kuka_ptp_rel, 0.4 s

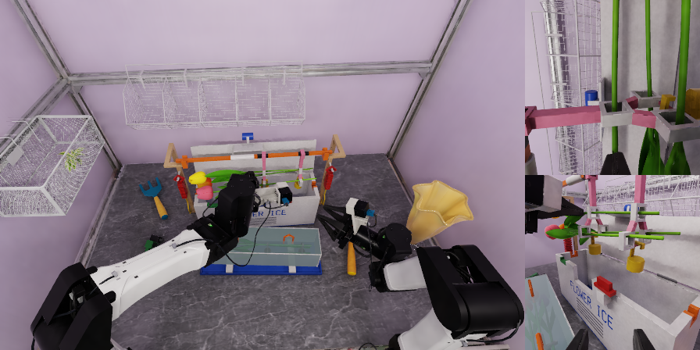R joints 0 95 21 82 -52 6, 344 -177 187, 62 78 9, 78 -62 0, 35. L joints -44 94 68 13 -33 80, 419 22 274, 96 -19 -20, -21 -1 -98, 2. Camera -62 11 809, 67 -3 -74, -5 -100 -1

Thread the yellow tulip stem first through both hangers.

R: GRIP(36.4)
L: PTP_REL {A1 -1.19, A2 1.64, A3 1.93, A4 -0.45, A5 -1.19, A6 -0.32}
L: GRIP(0.0)
